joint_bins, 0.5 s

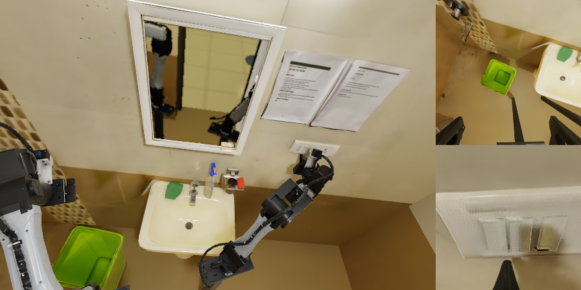R joints -70 113 70 32 -49 -6, 301 -678 405, 93 -34 -13, -35 -94 -4, 0. L joints 12 76 99 -83 6 12, 275 269 518, 50 0 -86, -3 -100 -2, 93. Camera -146 18 1177, 57 -32 -75, -31 -94 16

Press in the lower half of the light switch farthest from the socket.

128 128 128 127 127 127 0 128 128 128 128 128 128 255
